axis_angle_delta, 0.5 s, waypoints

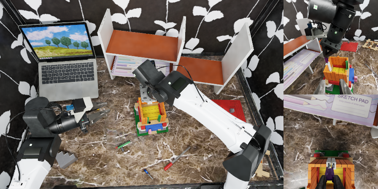R 373 -12 214, 51 8 -86, 12 -99 -2, 13. L 265 149 301, 40 -91 -12, -91 -38 -16, 23. Camera 22 40 818, 49 -2 -87, -3 -100 1

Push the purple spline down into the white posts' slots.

right position: 0.3 0.0 -0.6; rotation: -0.93 0.36 -0.02 0.9; gripper: 0.0
left position: 0.0 0.0 0.0; rotation: 0.02 1.00 -0.09 0.1; gripper: 2.3
